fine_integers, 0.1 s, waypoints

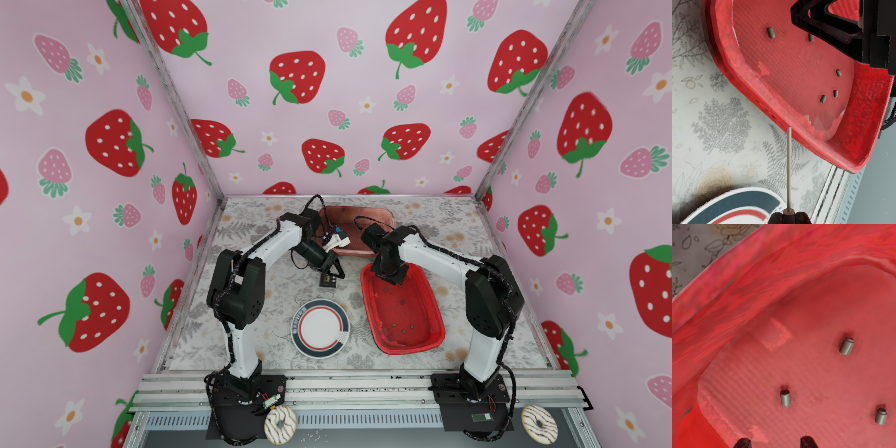R 298 -106 79, 12 -8 -99, -49 -87 1, 22. L 283 47 133, -30 -71 -64, -51 -45 73, 4. Camera -124 63 878, 63 0 -77, -1 -100 0
29794,-10573,7893,29850,-7779,2181,2161,28308,4686,13339,21297,-7806,-464,444

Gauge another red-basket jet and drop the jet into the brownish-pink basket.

28844,-10639,7148,30119,-6651,2396,2248,28251,4710,13362,21354,-7780,-403,0
